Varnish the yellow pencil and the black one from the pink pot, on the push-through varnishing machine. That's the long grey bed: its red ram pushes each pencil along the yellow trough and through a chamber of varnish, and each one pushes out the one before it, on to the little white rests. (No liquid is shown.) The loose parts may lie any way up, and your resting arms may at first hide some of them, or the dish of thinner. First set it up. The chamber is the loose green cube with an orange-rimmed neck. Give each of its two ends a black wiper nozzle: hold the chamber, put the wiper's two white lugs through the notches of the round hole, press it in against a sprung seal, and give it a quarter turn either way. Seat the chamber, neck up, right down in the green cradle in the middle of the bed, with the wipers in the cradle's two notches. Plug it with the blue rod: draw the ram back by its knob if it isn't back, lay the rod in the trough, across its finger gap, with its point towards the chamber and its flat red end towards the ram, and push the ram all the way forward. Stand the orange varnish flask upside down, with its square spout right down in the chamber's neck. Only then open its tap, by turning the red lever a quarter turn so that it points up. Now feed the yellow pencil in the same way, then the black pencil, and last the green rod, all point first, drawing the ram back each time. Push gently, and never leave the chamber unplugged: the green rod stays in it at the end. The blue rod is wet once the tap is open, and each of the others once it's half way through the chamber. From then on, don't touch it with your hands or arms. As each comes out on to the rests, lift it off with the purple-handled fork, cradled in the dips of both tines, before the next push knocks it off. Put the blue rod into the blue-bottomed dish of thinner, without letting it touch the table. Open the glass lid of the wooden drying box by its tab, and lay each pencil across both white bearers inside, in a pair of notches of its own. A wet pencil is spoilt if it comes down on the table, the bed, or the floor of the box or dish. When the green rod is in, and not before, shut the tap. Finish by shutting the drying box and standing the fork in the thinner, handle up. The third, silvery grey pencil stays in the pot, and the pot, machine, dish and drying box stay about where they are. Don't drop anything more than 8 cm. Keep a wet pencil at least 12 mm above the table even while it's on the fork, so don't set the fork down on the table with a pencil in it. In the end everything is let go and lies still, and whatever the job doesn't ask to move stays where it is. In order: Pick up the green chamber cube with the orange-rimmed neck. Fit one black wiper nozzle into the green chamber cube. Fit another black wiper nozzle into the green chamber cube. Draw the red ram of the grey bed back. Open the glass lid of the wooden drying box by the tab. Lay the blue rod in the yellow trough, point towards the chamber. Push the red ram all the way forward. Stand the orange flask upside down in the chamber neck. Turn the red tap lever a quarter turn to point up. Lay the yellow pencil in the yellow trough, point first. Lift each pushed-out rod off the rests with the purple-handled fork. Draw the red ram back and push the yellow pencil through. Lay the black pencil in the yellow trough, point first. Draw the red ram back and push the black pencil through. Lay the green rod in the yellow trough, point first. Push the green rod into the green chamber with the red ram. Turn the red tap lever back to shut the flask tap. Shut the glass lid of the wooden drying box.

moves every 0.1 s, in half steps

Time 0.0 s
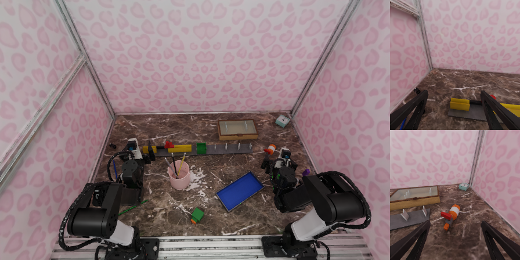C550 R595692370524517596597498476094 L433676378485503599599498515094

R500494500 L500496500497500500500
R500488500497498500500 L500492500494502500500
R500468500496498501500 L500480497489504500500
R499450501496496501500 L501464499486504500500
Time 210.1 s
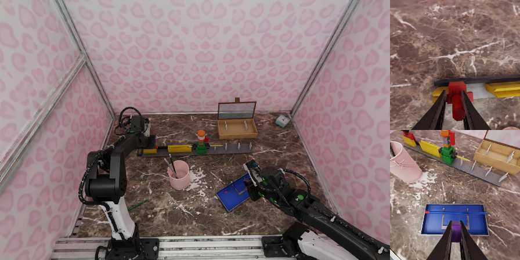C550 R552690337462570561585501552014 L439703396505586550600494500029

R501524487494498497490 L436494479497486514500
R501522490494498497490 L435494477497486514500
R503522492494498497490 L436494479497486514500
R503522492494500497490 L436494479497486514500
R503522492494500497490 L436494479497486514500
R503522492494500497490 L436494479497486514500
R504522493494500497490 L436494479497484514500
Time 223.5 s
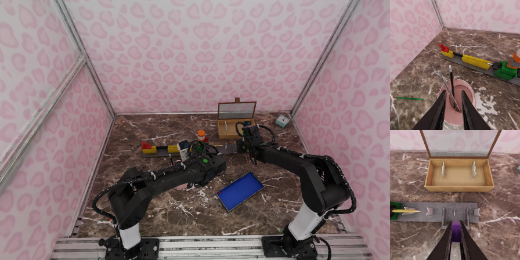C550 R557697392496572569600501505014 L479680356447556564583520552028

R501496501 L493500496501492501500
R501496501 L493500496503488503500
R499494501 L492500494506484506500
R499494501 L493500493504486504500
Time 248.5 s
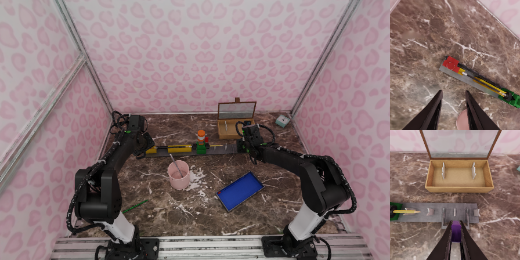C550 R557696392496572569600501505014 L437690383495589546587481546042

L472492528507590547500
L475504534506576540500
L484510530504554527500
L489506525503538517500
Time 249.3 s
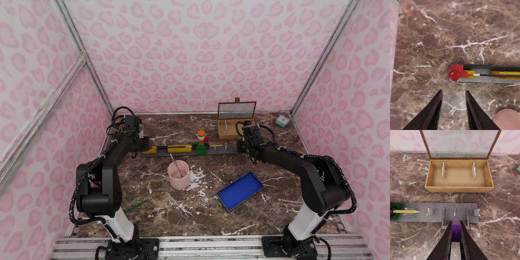C550 R557696392496572569600501505014 L432695386494589546600502509042

L501480513508506497500
L501480513508504497500
L501480513508504497500
L503480511506504497500
L503480511506504497500
L503480511506504497500
L501480510506504497500
L501480510506504497500
L503482511506504497500
L503480511506504497500
L501482510506504497500
L501480510506504497500
L503480511506504497500
L501480510506504497500
L501480510506504497500
L501480510506504497500
L501482510506504497500
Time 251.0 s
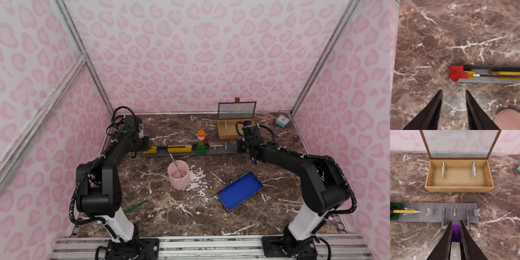C550 R557696392496572569600501505014 L432694386494588547600503508042

L501482510506504497500
L501482510506502497500
L503482511506502497500
L503482511507502499500
L501480510507502499500
L501482510507502499500
L501486513507502499500
L501490516506502497500
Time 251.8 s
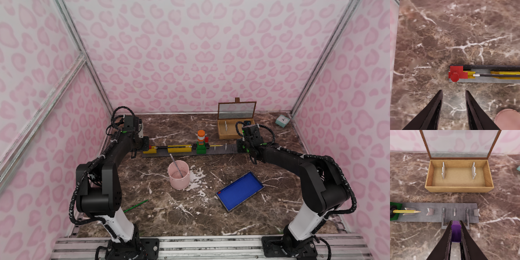C550 R557696392496572569600501505014 L432694386495588547600502508042

L501500521506502497500
L501512527506502497500
L501520535507502499500
L501522538508502497500
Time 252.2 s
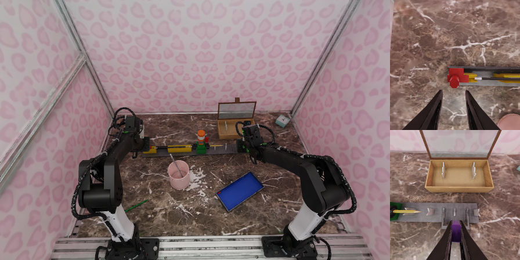C550 R557696392496572569600501505014 L432699388495589546600502507042

L501518538508502497500
L501516535510502499500
L501506530510502499500
L503498525510502499500
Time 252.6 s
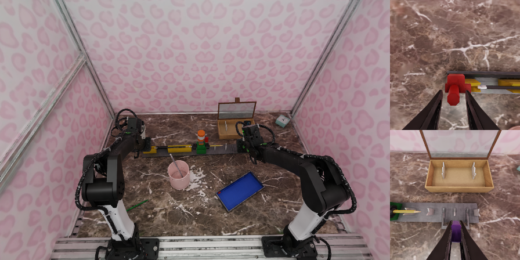C550 R557696392496572569600501505014 L432703391495588547600502507042

L501492518507502499500
L503492514506502497500
L503492511
L503490511506502497500
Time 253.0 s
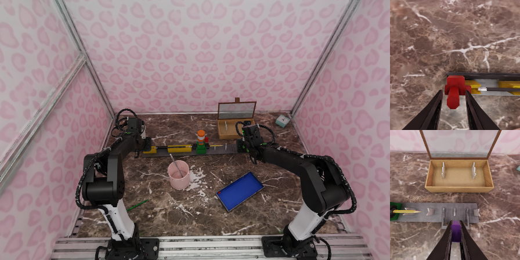C550 R557696392496572569600501505014 L432703392495588547600502507042

L501490513506502497500
L501490513
L503490511
L501490510
L501490510
L501490510
L501490510
L501490510
L501490510
L500492508
L501492507
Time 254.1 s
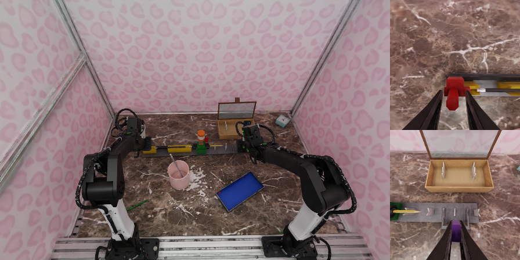C550 R557696392496572569600501505014 L432703393496587548600500507042

L500492506
L500492506
L500492506
L500492506
L500492506
L500492506
L500492506
L500492506
L500494506
L499496504
hold
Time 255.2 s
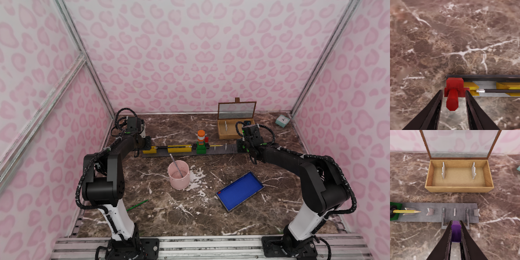C550 R557696392496572569600501505014 L432703393497587549600500506042

hold
hold
L507498501501500501486
L513498501501500501486
L518498501501500501492
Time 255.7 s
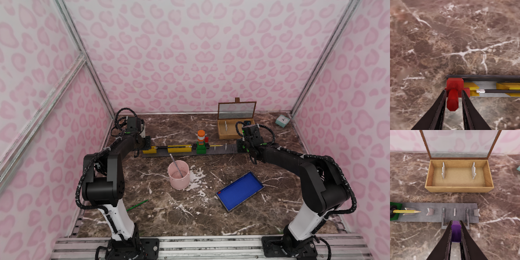C550 R557696392496572569600501505014 L432702393497587550600500506029

L518498501
L524500501
L524500501
L525500500
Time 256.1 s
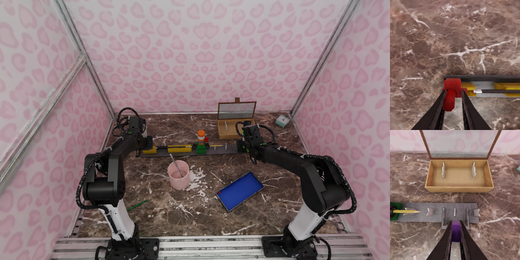C550 R557696392496572569600501505014 L434702394496587550600501506029

L530500501
L533500501
L533500501
L530500501
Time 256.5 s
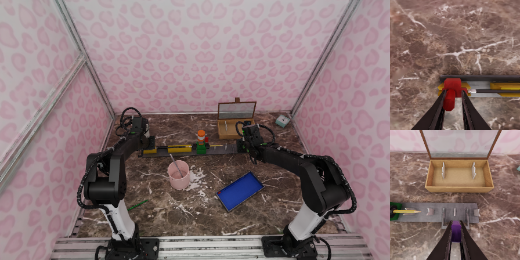C550 R557696392496572569600501505014 L437702394496587550600502506029

L530500501
L530500501
L527500501
L528500503
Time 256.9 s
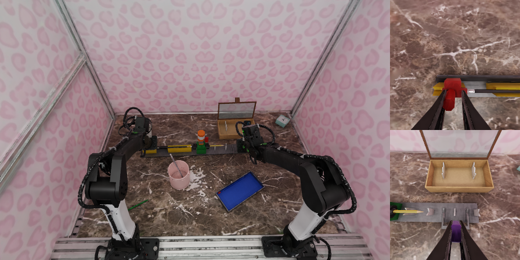C550 R557696392496572569600501505014 L439702394496587550600502506029

L528500503
L531500503
L533500501
L531500500
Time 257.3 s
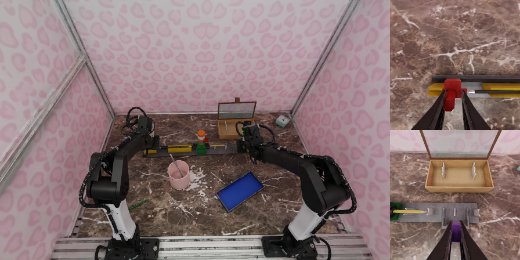C550 R557696392496572569600501505014 L442702394496586550600502506029

L531500500
L530500501
L531500500
L531500500
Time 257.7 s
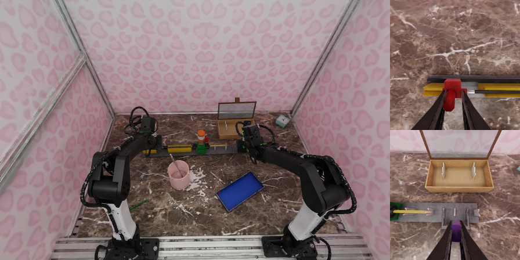C550 R557696392496572569600501505014 L445702395496586550600502506029

L531500500
L531500500
L528500500
L528500500
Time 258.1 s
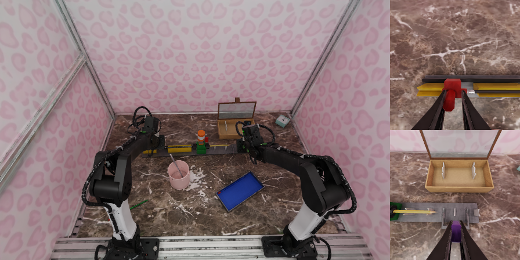C550 R557696392496572569600501505014 L448702395496586550600501506029

L528500500
L528500500
L531500500
L531500500
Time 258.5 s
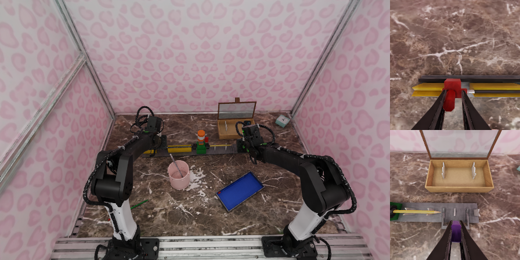C550 R557696392496572569600501505014 L451702395496587550600501506029

L531500500
L530500501
L530500501
L528500500
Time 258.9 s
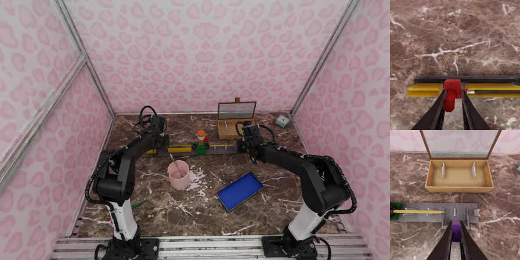C550 R557696392496572569600501505014 L454702395496587550600501506029

L530500499
L530500499
L530500499
L530500499
